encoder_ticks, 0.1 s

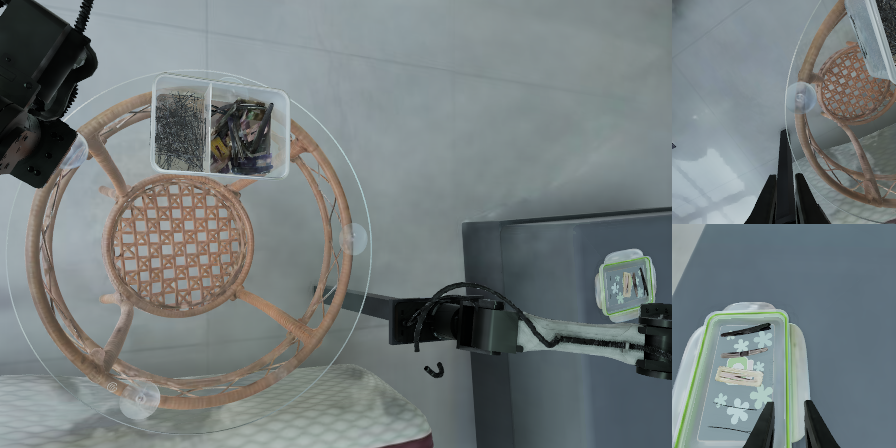R joints -96 147 105 1 -11 -7, -37 -1046 95, 11 -76 -64, -99 -11 -3, 21. L joints -29 85 73 -69 0 0, 252 260 258, 14 -8 -99, -49 -87 0, 14. Camera 142 202 898, 3 -44 -90, 1 -90 44
957,3722,3248,2062,1925,1974,21,1715,3017,2883,1263,2045,2047,14

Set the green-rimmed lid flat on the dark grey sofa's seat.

945,3573,3060,2121,1918,1962,22,1715,3017,2883,1263,2045,2047,15
